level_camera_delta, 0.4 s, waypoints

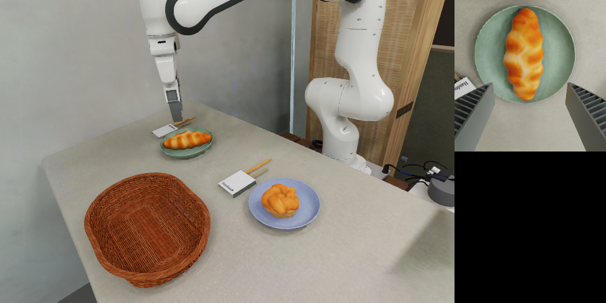R -206 378 818, -3 100 -4, 14 -4 -99, 86. Camera 514, -6 56 83, 99 11 0

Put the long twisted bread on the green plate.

R506485506505503497501
